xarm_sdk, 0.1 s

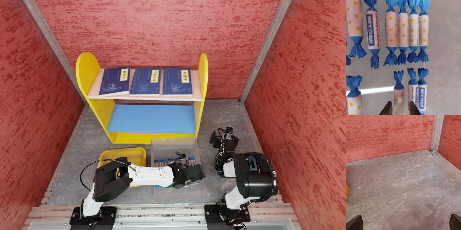R 372 -344 115, 95 -21 -23, -23 -97 -5, 93. L 165 -151 29, 35 -32 -88, 6 -93 36, 19. Camera -118 -62 887, 63 0 -77, -1 -100 -1
right.set_servo_cartesian([371.8, -343.8, 114.9, -168.4, -76.5, -24.5])
right.set_gripper_position(850)
left.set_servo_cartesian([165.1, -151.5, 29.0, 157.7, -17.9, 11.0])
left.set_gripper_position(177)

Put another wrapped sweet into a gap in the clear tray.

right.set_servo_cartesian([371.8, -343.9, 115.0, -168.0, -76.5, -25.0])
left.set_servo_cartesian([166.3, -150.5, 52.3, 155.5, -18.1, 11.1])
left.set_gripper_position(187)
